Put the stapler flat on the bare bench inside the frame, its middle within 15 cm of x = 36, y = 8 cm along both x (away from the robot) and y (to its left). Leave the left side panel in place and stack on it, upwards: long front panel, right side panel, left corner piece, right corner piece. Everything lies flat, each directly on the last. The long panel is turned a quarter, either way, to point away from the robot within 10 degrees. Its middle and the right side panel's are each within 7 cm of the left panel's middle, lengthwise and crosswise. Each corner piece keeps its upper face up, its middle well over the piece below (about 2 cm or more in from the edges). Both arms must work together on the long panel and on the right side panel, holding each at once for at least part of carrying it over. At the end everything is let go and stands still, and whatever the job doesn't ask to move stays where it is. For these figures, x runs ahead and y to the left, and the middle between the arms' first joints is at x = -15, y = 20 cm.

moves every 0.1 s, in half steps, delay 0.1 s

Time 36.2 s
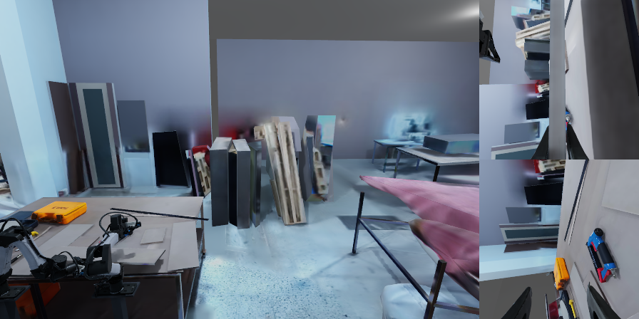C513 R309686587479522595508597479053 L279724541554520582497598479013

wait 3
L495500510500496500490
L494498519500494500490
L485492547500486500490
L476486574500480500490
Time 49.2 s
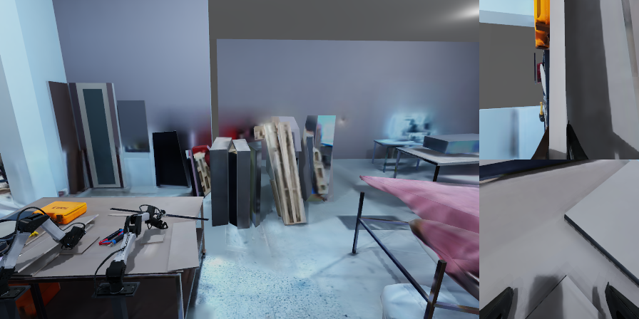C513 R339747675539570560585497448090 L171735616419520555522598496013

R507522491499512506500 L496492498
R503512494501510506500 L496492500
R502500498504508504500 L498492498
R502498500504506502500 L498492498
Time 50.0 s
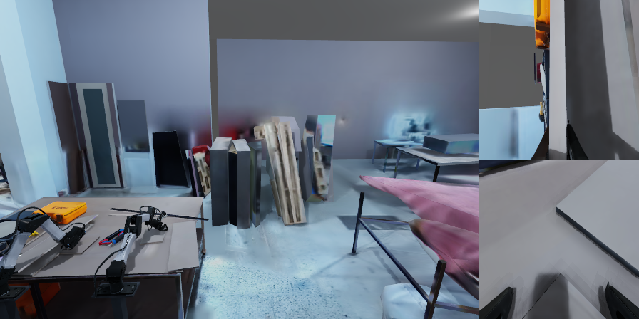C513 R340750674541571557582499443090 L171735616419520555522598496013

R498504500498496500500 L498500498
R498510498 L498508498
R491514487496496502500 L496520498
R485522472491496505500 L496532498
R476522457485496507500 L496532496498496502514
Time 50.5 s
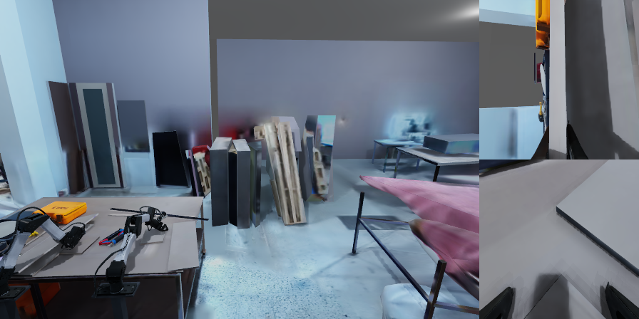C513 R340751674542570558582499442090 L172735617419520555523597499013

R467518452483496510500 L497534492494498501508
R462526444478494514500 L497532494491498493518
R456530435476492516500 L500536502492504481510
R450530424470492519500 L503538508500508466517
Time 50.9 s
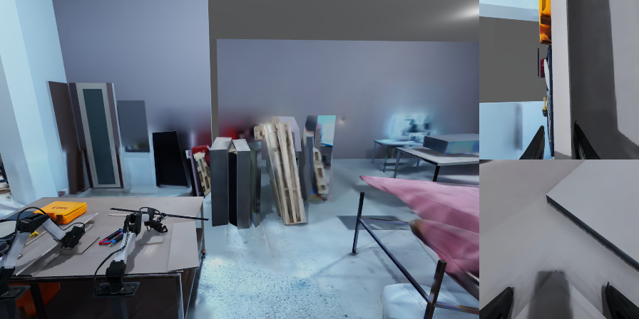C513 R340751668541574554580499440091 L170735614415518550518598495034

R446528416465492523500 L506530517509508455511
R441528411465492525500 L510532521509508449507
R439526407465492527500 L514542522508508445500
R436524405465492527500 L524552523508508446500
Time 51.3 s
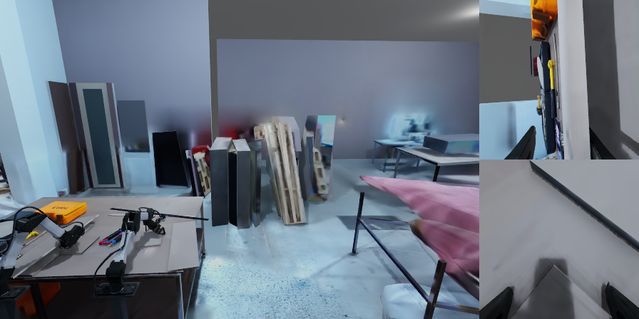C513 R338751659536582544579498439091 L169734613417525549527596496046

R436520405465494529500 L534558524505510450500
R431516406465494530500 L550556523505510456500
R431514406466496533500 L564552523504510462500
R429510408468496533500 L574550522504510464500
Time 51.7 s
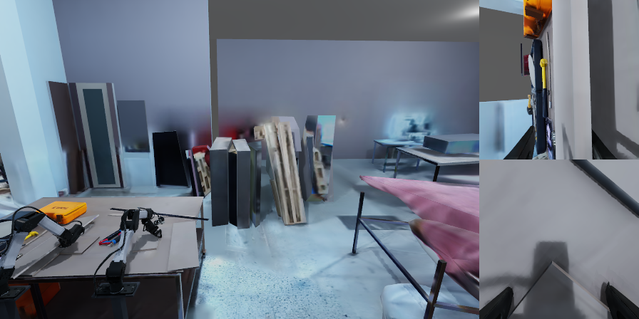C513 R334752648529591531578496438091 L169735613418532548535594497047

R429506406468496533500 L588554521506512466500
R429502406469496531500 L595556518503512468500
R427500406471496531500 L593558514499510472500
R427498408475496528500 L583546511497508474500
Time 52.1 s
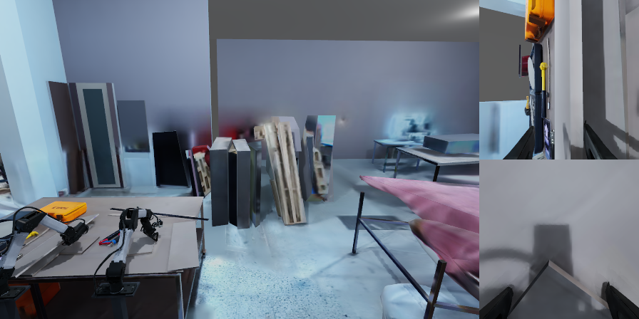C513 R330752636519597517576496436091 L177732614420533551538593500047

R427496410479496526500 L573532510499506474500
R425496408481498524500 L561550512488506457500
R427496408484498522500 L552570518478508439500
R427496410484500520500 L555584532478508423506
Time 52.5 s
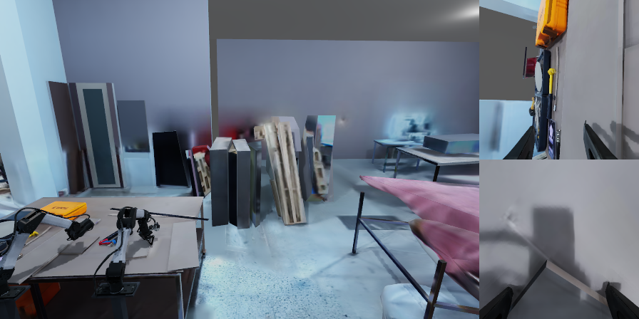C513 R325752626512599508576496435091 L185721617420529553538592507047

R500500500500500500500 L500500500500500500506
R500500500 L500500500500500500500
R502500522504498498500 L499526492490502503500
R498500504 L510572499477508488500
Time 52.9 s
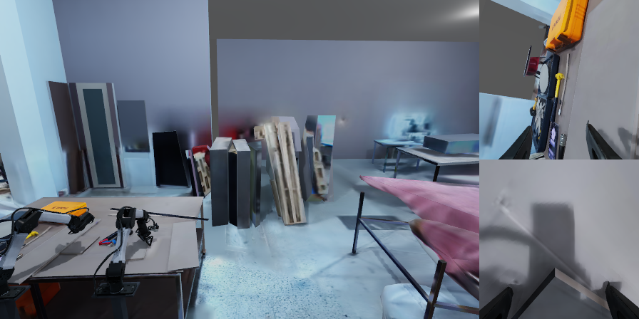C513 R323752624512599507575496434091 L184709620418522553537591520053

R498500504 L518598504472512481500
R498500504 L521604506470514477500
R498500504 L521606506470514477500
R498500504 L521606506470514475500
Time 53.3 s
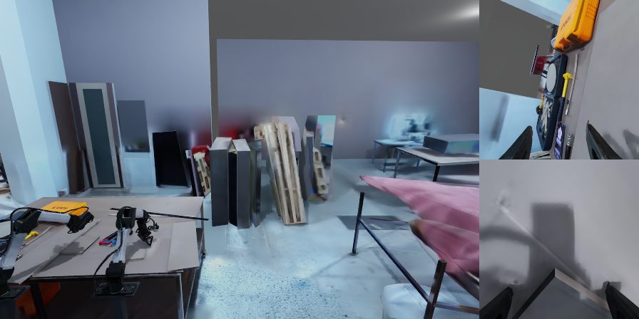C513 R323752624512599507575496434091 L184706619417518552534592522053

R498500504 L523604508470514475500
R498500504 L523600508474514475500
R498500504 L521590508478512476500
L517568506482510476500
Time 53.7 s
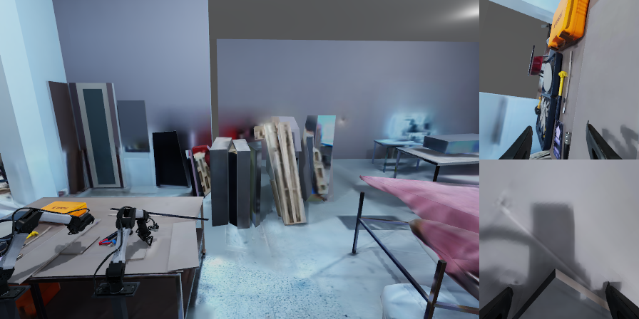C513 R323752624512599507575496434091 L184711619418523552535592515053

L516550504488508479500
L514538503490508483500
L510530501491506487500
L506522501493504491500
